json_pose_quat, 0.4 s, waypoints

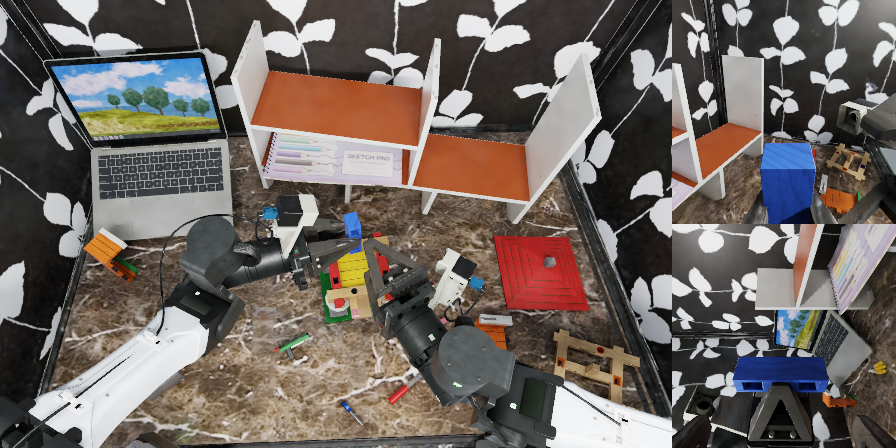R 246 -19 307, 88 47 -7, -4 -7 -100, 91. L 292 9 304, 23 -97 6, -97 -22 6, 23. Camera 22 40 818, 49 -2 -87, -3 -100 1
{"right": {"position": [0.246, -0.019, 0.307], "rotation": [0.578, -0.634, 0.363, -0.363], "gripper": 0.091}, "left": {"position": [0.292, 0.009, 0.304], "rotation": [0.469, 0.550, -0.410, 0.557], "gripper": 0.023}}

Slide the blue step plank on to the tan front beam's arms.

{"right": {"position": [0.279, -0.002, 0.305], "rotation": [0.576, -0.638, 0.359, -0.362], "gripper": 0.092}, "left": {"gripper": 0.008}}
